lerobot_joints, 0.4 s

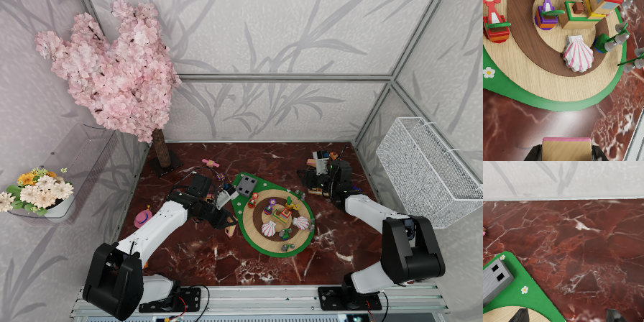R joints 6 88 46 13 -20 7, 430 -200 149, 79 43 -44, 34 -90 -27, 55. L joints -23 76 51 -41 38 14, 228 99 129, 7 -69 -72, -71 -54 45, 31. Camera -128 68 882, 64 -1 -77, -1 -100 0
{"right_j1.pos": 5.9, "right_j2.pos": 87.7, "right_j3.pos": 46.4, "right_j4.pos": 13.2, "right_j5.pos": -20.3, "right_j6.pos": 7.3, "right_grip.pos": 59, "left_j1.pos": -22.8, "left_j2.pos": 75.6, "left_j3.pos": 51.2, "left_j4.pos": -41.1, "left_j5.pos": 37.5, "left_j6.pos": 13.6, "left_grip.pos": 33}

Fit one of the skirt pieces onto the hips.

{"right_j1.pos": 10.6, "right_j2.pos": 86.5, "right_j3.pos": 34.2, "right_j4.pos": 38.4, "right_j5.pos": -46.0, "right_j6.pos": 2.2, "right_grip.pos": 59, "left_j1.pos": -22.7, "left_j2.pos": 74.1, "left_j3.pos": 48.7, "left_j4.pos": -20.2, "left_j5.pos": 54.3, "left_j6.pos": 30.1, "left_grip.pos": 0}
